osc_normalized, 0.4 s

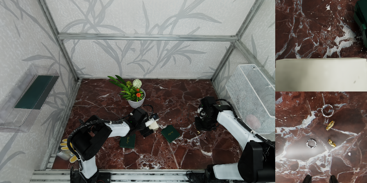R 255 -301 99, 12 -2 -99, -9 -100 1, 23. L 304 -9 47, 41 -58 -70, -89 -41 -18, 87. Camera -114 75 885, 63 -1 -77, 0 -100 1

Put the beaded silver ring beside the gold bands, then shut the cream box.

[0.000, 0.000, 0.000, 0.000, 0.000, 0.000, 0.49, 0.044, -0.019, -0.025, 0.025, 0.062, 0.007, -0.79]
